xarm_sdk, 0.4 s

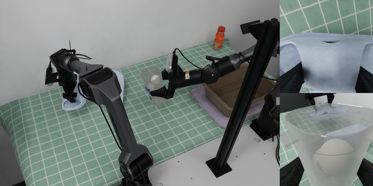R 267 89 185, 57 70 -43, 81 -58 12, 75. L 457 384 104, 18 -6 -98, 93 -32 19, 66. Camera -393 477 872, 65 -32 -69, -44 -90 0
right.set_servo_cartesian([267.1, 89.3, 185.2, 164.9, -63.5, 67.8])
right.set_gripper_position(641)
left.set_servo_cartesian([456.8, 384.3, 103.5, 169.0, 0.0, 71.1])
left.set_gripper_position(563)

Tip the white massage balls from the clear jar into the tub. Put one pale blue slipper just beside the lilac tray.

right.set_servo_cartesian([259.2, 17.8, 199.2, 157.1, -53.9, 78.4])
right.set_gripper_position(293)
left.set_servo_cartesian([440.6, 362.5, 105.9, 166.0, -0.8, 57.9])
left.set_gripper_position(220)
